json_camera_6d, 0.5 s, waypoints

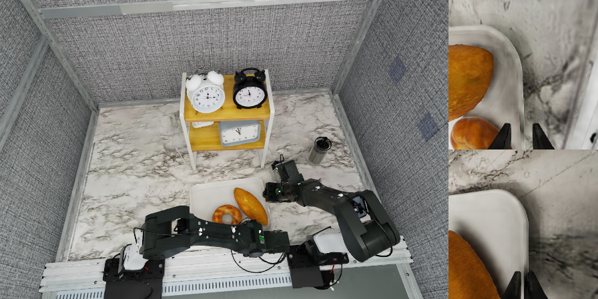R 158 170 1043, -43 22 88, 90 13 41, 7. L 90 296 961, 4 12 99, 9 99 -12, 21. Camera 997, -2 -54 -84
{"right": {"position": [0.158, 0.170, 1.043], "rotation": [0.026, -0.967, 0.253, 0.903, 0.131, 0.408], "gripper": 0.007}, "left": {"position": [0.090, 0.296, 0.961], "rotation": [0.995, -0.097, -0.025, 0.094, 0.988, -0.123], "gripper": 0.021}}

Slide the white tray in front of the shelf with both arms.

{"right": {"position": [0.158, 0.170, 1.043], "rotation": [0.026, -0.965, 0.262, 0.903, 0.135, 0.409], "gripper": 0.000}, "left": {"position": [0.052, 0.255, 0.898], "rotation": [0.964, -0.259, -0.064, 0.255, 0.964, -0.074], "gripper": 0.021}}
